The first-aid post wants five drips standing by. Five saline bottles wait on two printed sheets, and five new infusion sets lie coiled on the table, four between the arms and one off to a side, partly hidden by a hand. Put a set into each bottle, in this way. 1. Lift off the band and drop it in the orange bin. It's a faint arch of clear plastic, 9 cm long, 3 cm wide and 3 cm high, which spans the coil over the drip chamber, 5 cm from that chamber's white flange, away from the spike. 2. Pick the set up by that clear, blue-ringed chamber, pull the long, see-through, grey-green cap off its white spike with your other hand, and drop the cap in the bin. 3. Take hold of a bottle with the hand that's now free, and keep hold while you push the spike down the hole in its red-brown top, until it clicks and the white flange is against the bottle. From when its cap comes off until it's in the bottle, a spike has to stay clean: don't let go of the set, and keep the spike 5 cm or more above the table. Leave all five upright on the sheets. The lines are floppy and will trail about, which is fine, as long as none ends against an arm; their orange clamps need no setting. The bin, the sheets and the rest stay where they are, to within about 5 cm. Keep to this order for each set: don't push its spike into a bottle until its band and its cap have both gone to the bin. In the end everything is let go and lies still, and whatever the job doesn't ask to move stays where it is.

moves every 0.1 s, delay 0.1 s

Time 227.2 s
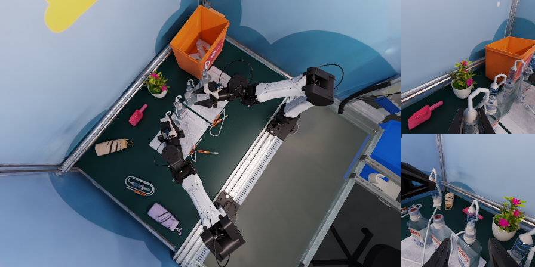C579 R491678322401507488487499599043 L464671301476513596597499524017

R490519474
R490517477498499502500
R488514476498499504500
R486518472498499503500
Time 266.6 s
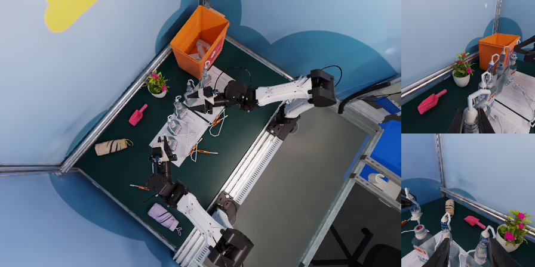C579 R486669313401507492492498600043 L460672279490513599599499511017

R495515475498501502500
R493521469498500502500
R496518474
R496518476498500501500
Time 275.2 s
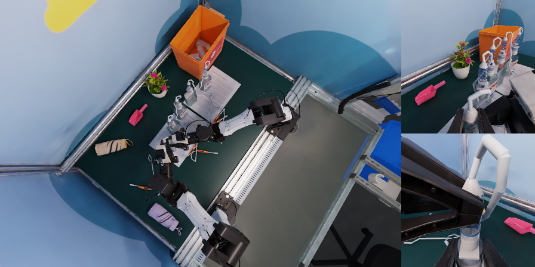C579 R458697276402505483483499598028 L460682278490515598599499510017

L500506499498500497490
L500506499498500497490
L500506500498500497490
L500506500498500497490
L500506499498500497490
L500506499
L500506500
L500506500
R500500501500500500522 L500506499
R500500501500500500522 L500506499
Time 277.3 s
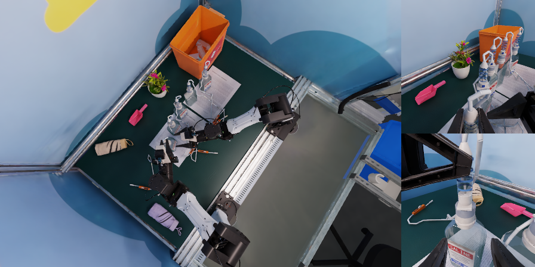C579 R470701279402512483483500599048 L460682278490515598599499511017

R535469503499500507500 L501481503506501508520
R536470503499500507500 L500472503509502512520
R539466502499500507500 L501466502510502514518
R543463502499499507500 L500449501515503521500
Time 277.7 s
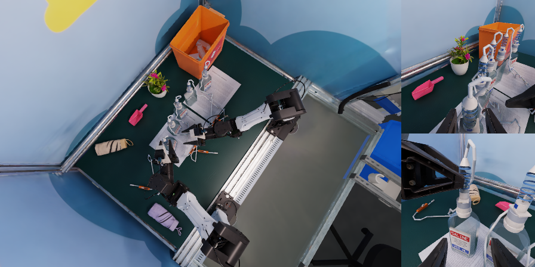C579 R480698282402511484484500599048 L460685277490518598599495511035

R545461502499499507500 L501438500518503525500
R533466501499499506500 L502437500518503525500
R520477499500499505500 L504438494516503524500
R509489497 L505439488515503523500
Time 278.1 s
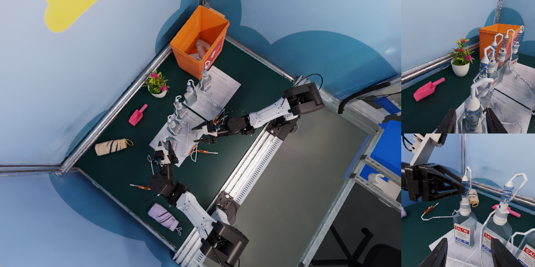C579 R491688283401506484484500599048 L460684277490516598599497511036

R507497496 L506437475515503522500
R506497496 L509439467513504520500
R506496496 L512445462512504519500
R506496496 L514450464510505519500
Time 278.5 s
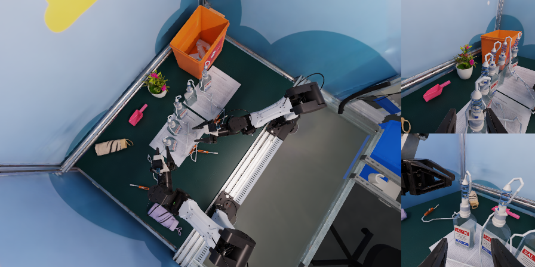C579 R491688283401506484484500599048 L459677268487511599599500513036

R505495497 L515457469509506518500
R504493498 L514460475508507517500
R502493499 L514463480507507518500
R501495500 L514464484507506518500
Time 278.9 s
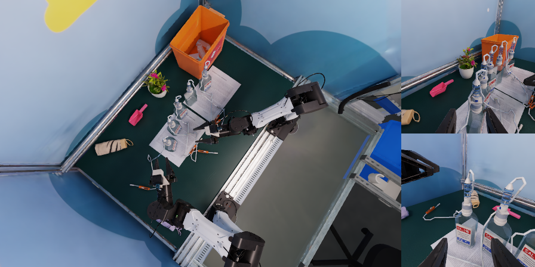C579 R493688283402506483483499599048 L460674257487508599599499513036

L513464487506506519500
L512465490506505519500
L510465491506505520500
L510466492505504520500
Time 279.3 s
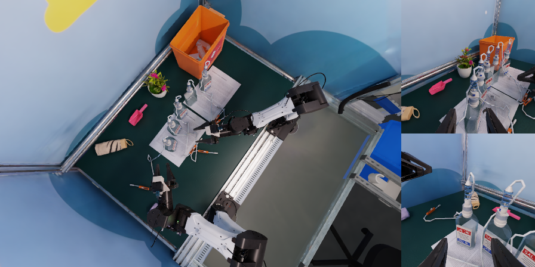C579 R493687282402505483483499599048 L461673252488507599599497512036

L509466492505504520500
L510466492505504521500
L509467495505504521500
L509468498504503521500
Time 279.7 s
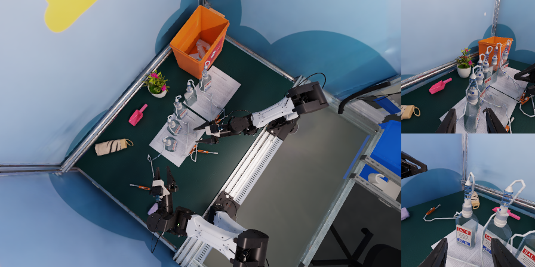C579 R493687282402505483483499599049 L461673249489506599599497511036

L508468500504503521500
L507468500504503521500
L506468500504503521500
L506469500504503521500
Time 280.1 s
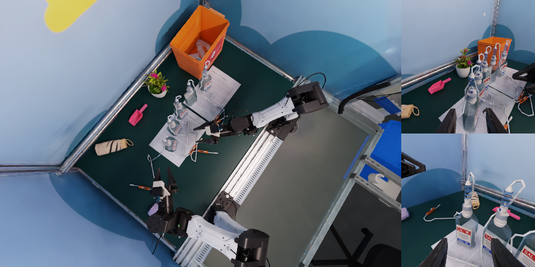C579 R493687282402505483483499599049 L462672249490506599599496511036

L505470501504502521500
L502473501504501519500
L500478501503501516500
L498483501503500512500
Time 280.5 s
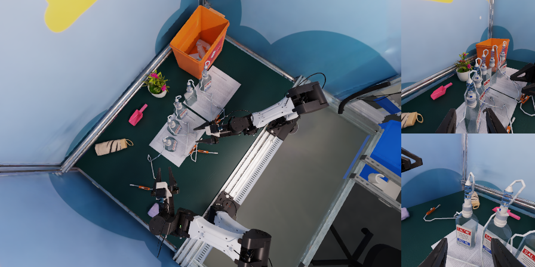C579 R493687282402505483483499599049 L464668249491503600599506509036

L499487501502500508500
L499493500501500505500
L499497500
hold
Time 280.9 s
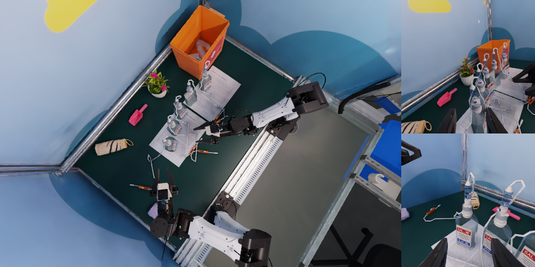C579 R493687282402505483483499599049 L464665249491500600599515509036

hold
hold
L499502500
hold
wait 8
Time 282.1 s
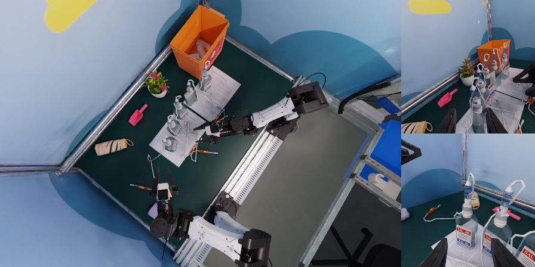C579 R493687282402505483483499599049 L463664249491500600598515509036

hold
hold
hold
hold
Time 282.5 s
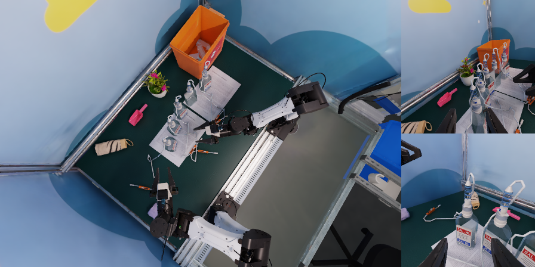C579 R493687282402505483483499599049 L463665249491501600599514509036

hold
hold
hold
hold
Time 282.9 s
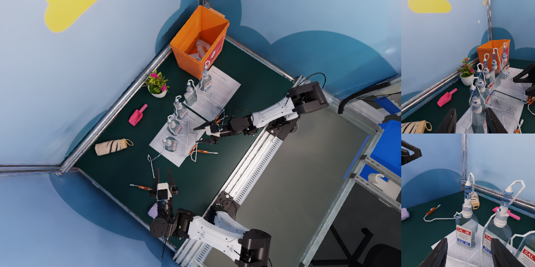C579 R493687282402505483483499599049 L463665249491501600599514509036

done
